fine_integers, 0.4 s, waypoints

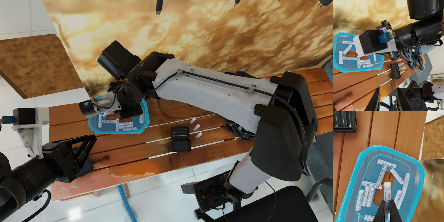R 319 -37 83, 12 36 -92, 98 7 16, 9. L 217 39 192, 47 -76 -45, -33 -63 70, 24. Camera 89 -30 615, 32 -26 -91, -32 -93 16
31876,-3719,8260,-19657,-21815,-5380,945,21654,3926,19190,21230,-1120,7485,2429

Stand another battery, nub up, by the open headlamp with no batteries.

29523,-3465,12958,-18126,-18172,-8897,516,21704,3888,19297,21226,-1200,7479,2534
